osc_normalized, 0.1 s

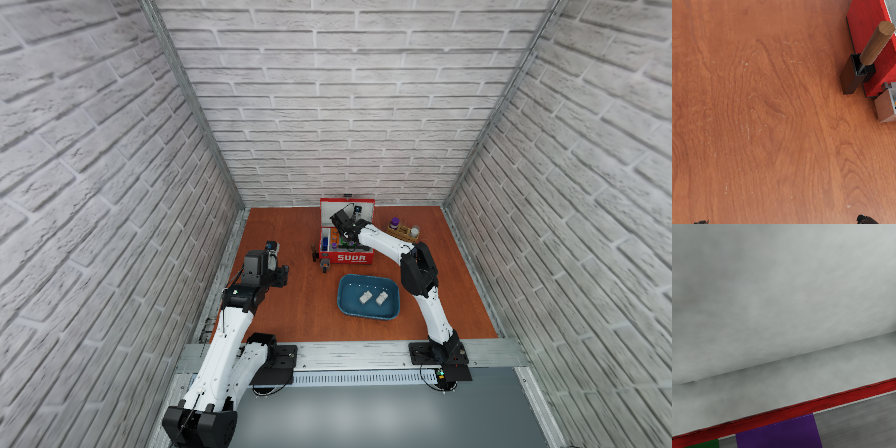R 480 -32 117, 67 -21 -71, -30 -95 0, 34. L 248 268 201, 70 -9 -71, -14 -99 0, 60. Camera -124 69 906, 63 -1 -77, -2 -100 0

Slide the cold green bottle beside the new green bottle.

[-0.012, 0.003, 0.009, -0.001, 0.001, 0.011, 1.00, 0.000, 0.000, 0.000, 0.000, 0.000, 0.000, -0.28]
